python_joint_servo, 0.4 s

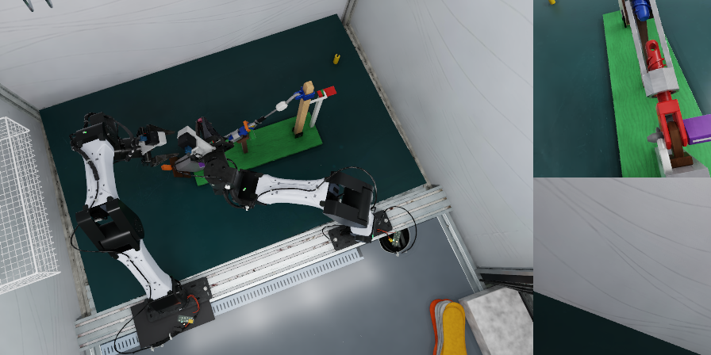R joints 57 109 77 32 56 -26, 397 50 280, 100 1 -1, 1 -89 45, 16. L joints 0 129 113 -82 65 111, 419 156 165, -5 -91 -42, -97 14 -18, 63. Camera 9 12 1093, 23 -8 -97, -34 -94 0
right.servo_j([0.989, 1.909, 1.340, 0.550, 0.985, -0.447])
right.gripper.move(0.016)
left.servo_j([0.005, 2.260, 1.979, -1.438, 1.127, 1.933])
left.gripper.move(0.063)

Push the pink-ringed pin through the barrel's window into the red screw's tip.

right.servo_j([1.037, 1.970, 1.252, 0.747, 1.056, -0.444])
right.gripper.move(0.000)
left.servo_j([0.004, 2.247, 1.970, -1.436, 1.129, 1.928])
left.gripper.move(0.064)
